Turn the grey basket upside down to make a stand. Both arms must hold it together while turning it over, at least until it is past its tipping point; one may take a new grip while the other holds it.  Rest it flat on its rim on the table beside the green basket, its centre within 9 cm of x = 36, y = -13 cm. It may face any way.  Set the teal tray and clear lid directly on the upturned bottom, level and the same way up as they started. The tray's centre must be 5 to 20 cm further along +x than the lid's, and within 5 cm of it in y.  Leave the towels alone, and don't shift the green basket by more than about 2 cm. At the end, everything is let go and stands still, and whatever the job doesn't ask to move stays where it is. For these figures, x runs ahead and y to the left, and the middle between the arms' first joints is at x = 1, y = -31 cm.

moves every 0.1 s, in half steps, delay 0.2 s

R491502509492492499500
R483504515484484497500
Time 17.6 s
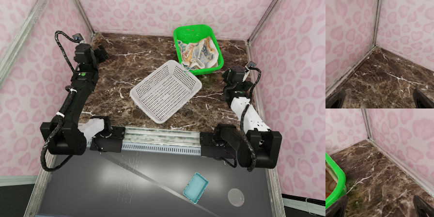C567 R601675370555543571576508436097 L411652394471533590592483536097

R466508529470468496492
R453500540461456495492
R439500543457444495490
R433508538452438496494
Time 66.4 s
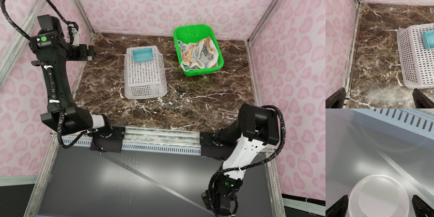C567 R564716218515587454404501471091 L409644377499582557600502499096

R488504501500504502492
R488504503500504502492
R488504503500504502492
R488504503500504502492
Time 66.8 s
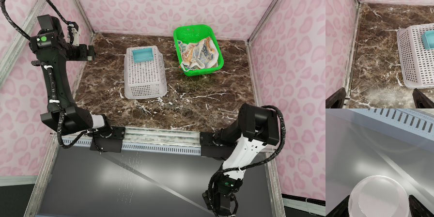C567 R564716218515587453404501471080 L409644377499582557600502499096

R488504503502504502492
R488504503502504502492
R490504503502504502495
R490504503502504502495
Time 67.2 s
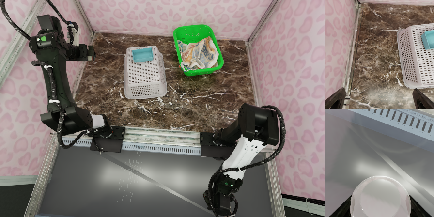C567 R564716218515587453404501471076 L409644377499582557600502499096

R488478497502504502506
R485454493
R478404496502508502500
R465356495496512502500
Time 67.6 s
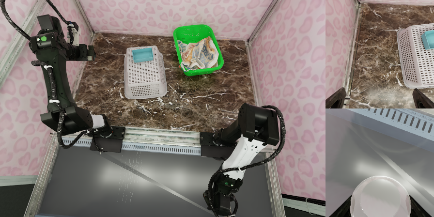C567 R564715218516588455404502471076 L409644377499582557600502499096

R425352520494530504500
R396380553498548502500
R379428592506562498500
R376452606508568495500
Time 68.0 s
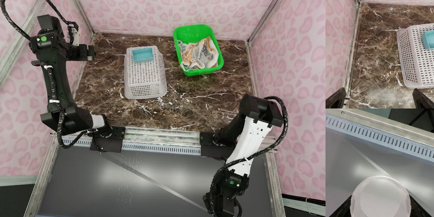C567 R553694218507585448401498483076 L409644377499582557600502499096

R379456612504570500500
R381454614500572504500
R391456619498572506500
R402462626498574506500
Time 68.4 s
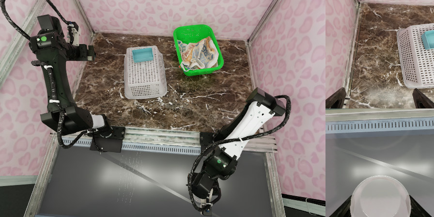C567 R534690236491587452402502521076 L409644377499582557600502499096

R417466633498574506500
R427470638500574506500
R437470644500574506500
R444470645502574504500
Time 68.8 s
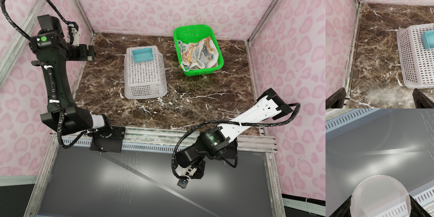C567 R518685260468586460422500562076 L409644377499582557600502499096

R448460647502574504500
R446446649502572504500
R438428650502570506500
R434422652504566506500
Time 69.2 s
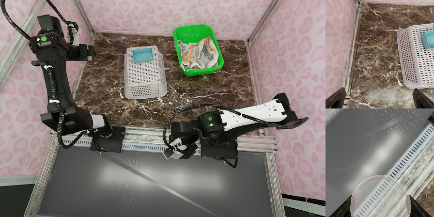C567 R510681283456586475453501588076 L409644377499582557600502499096

R436426648504560504500
R438426646504554502500
R437432638504548502500
R439436631504542502500
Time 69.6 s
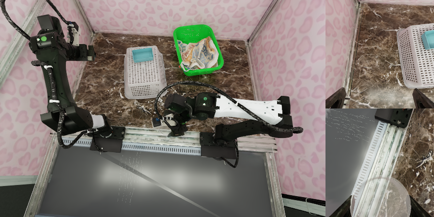C567 R500673304451587489480501598076 L409644377499582557600502499096

R440446625502536502500
R442452625502532502500
R446460627504532502500
R450466628504530502500
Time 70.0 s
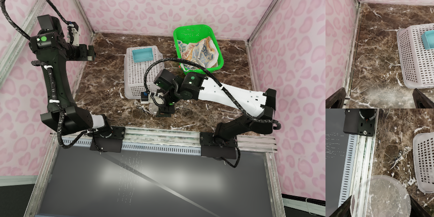C567 R489667324451587499500501600076 L409644377499582557600502499096

R457474632504530500500
R461480638504530500500
R469490641504530500500
R475496640502530500500
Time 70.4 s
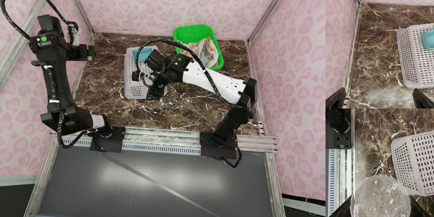C567 R480665345452587506514501599076 L409644377499582557600502499096

R481504640502528500500
R483510638504528500500
R484518618504522500500
R482522600504518500500
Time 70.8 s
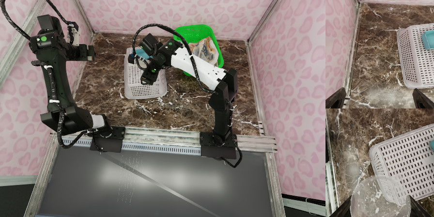C567 R475669367454588511527502596076 L409644377499582557600502499096

R476522574504512500500
R471518559504510502500
R475510542504506502500
R483504534506506502500
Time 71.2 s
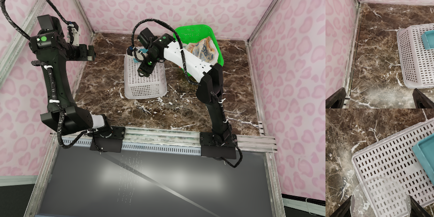C567 R470677379455588513533503595076 L409644377499582557600502499096

R492492525506506502500
R497486518506506502500
R497480518506506503500
R499482516506506503500
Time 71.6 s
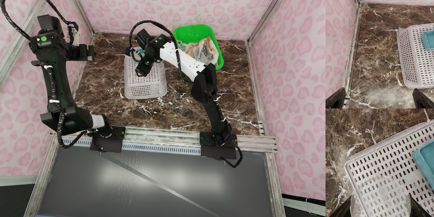C567 R469679381456589513533503594076 L409644377499582557600501499096

R499482516506506502500
R499482516506504502500
R501482516506504502500
R501484518506506502500
R501486516506504502500
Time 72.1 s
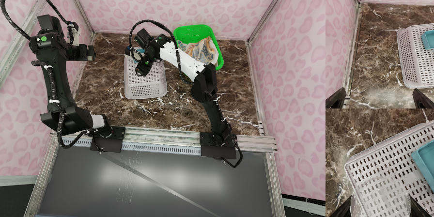C567 R469678381455588513533503594076 L409644377499582557600501499096

R501486516506504502500
R501486516506504502500
R501486514506504502500
R501486514506504502500
R499486514506504502500
R499486514506504502500
R499486512504504502500
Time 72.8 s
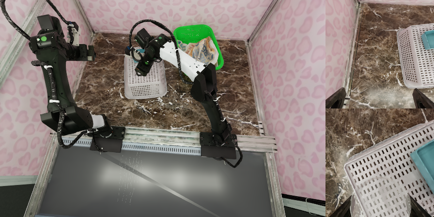C567 R469678381456589514533502594076 L409644377499582557600501499096

R499486512504504504500
R499488512504504502500
R501490510
R501490510
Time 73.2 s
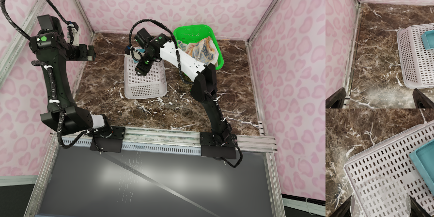C567 R469678381455588514534502594076 L409644377499582557600501499096

R499490510
R501490510
R501490510
R501490512
R501490512
R499490510
R501490510
R501500512
R503510512
R505522512
R507528513504504504500
R503518518508504505500
R500504520511504509500
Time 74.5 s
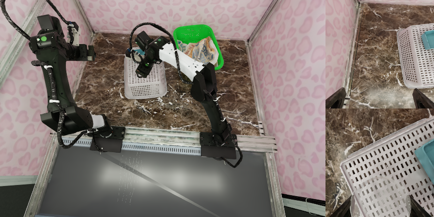C567 R470685380459590511534504594076 L409644377499582557600501499096

R496488522513504513500
R499496518511504509500
R501500516508504505500
R503502514506504503500
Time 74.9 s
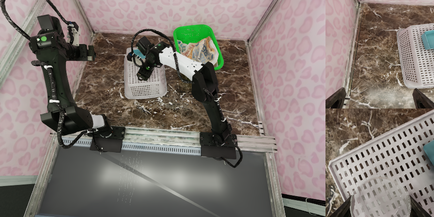C567 R469689381456589514534502594076 L409644377499582557600501499096

R507504511
R511506507
R511504507502504500521
R511506507500504500521
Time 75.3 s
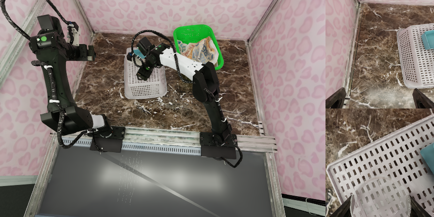C567 R469689382454588515534501594076 L409644377499582557600501499096

R513504507500504498513
R514504505
R512504503
R512504503
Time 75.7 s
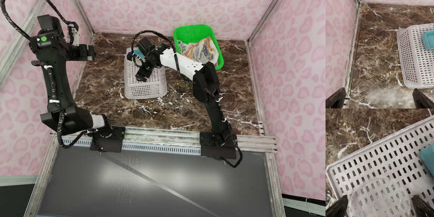C567 R468689382454587516534501594095 L409644377499582557600501499096

R512492505
R512480505
R517446507500506498500
R519412509502510498500
R541392515508528503500
R569392514510546505500
R595412506508558505500
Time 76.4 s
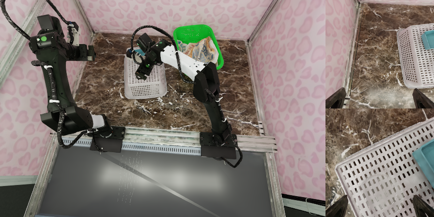C567 R469679383453586518536500593095 L409644377499582557600501499096

R599400510515562511500
R593394514520564518500
R588400517524564524500
R578416518524558524500
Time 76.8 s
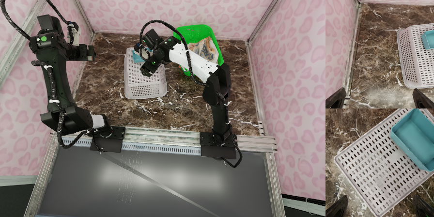C567 R483671381461587530558498581095 L409644377499582557600501499096

R570426518524554524500
R552434522522544522500
R542440521520538520500
R528448520517526517500
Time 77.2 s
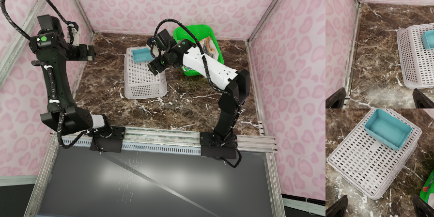C567 R495664380464582545577499564095 L409644377499582557600501499096

R518456519515518515500
R510458519515512511500
R507460517513510511500
R507460517513508509500
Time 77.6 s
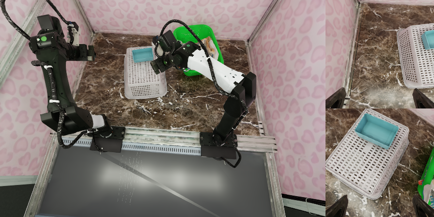C567 R497663380465580548581499559095 L409644377499582557600501499096

R507460515513508509500
R507460515513508509500
R507460515513508509500
R507460515513508509500
R507460515513506509500
R507460515513506509500
R505460516513506509500
R505460514513506509500
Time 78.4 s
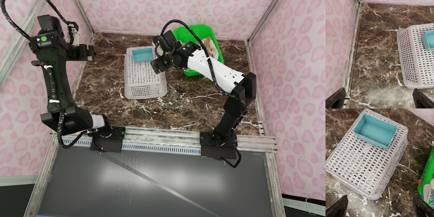C567 R497664380466581548581500558095 L409644377499582557600501499096

R500500500500500500500
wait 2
R502498502
R502496504
R500496504
R500496504
R500496504
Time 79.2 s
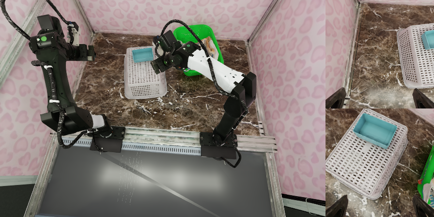C567 R497664380466581548581500558095 L409644377499582557600501499096

R500496504
R500496504
R500496502
R500496502
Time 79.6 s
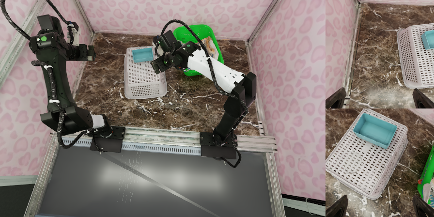C567 R497664380466581548581500558095 L409644377499582557600501499096

R500496502
R500496502
hold
hold
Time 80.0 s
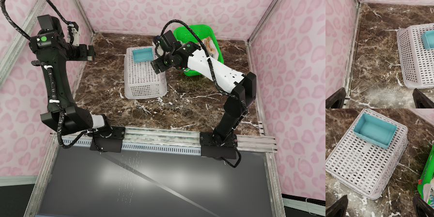C567 R497664380466581548581500558095 L409644377499582557600501499096

hold
hold
hold
hold
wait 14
done
